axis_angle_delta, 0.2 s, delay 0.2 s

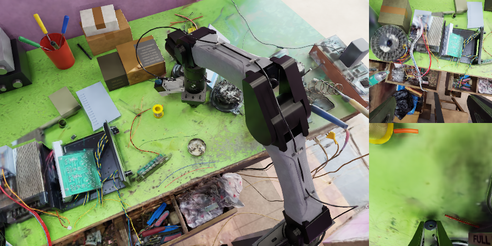R 446 -235 20, -3 -1 -100, 76 -65 -1, 17. L 277 271 314, 51 0 -86, -2 -100 -1, 92. Camera 120 22 701, 37 -25 -89, -56 -83 0

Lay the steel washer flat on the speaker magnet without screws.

right position: 0.5 -1.8 12.5; rotation: 0.01 -0.92 -0.39 7.6; gripper: 1.3
left position: 0.0 0.0 0.0; rotation: -0.15 -0.98 -0.15 0.1
